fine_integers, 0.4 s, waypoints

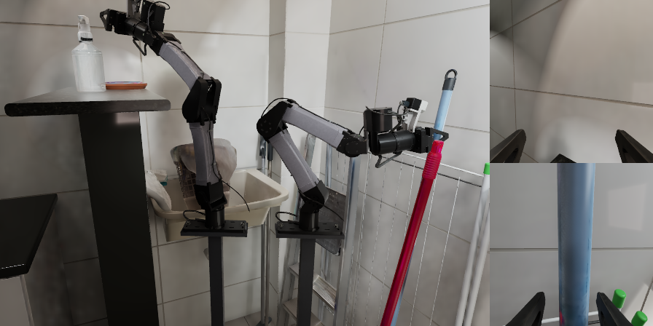R -25 -490 315, 24 -96 12, -97 -23 6, 51. L 228 509 670, 50 78 37, 85 -53 -1, 92. Camera -948 10 476, 96 4 -26, 5 -100 0
-2495,-48970,31500,13038,-9632,14027,5139,22792,50887,67009,-12431,-6779,-18292,9160

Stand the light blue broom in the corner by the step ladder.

-2563,-48996,31537,12996,-9641,14000,0,22785,50890,67009,-12430,-6771,-18277,9200
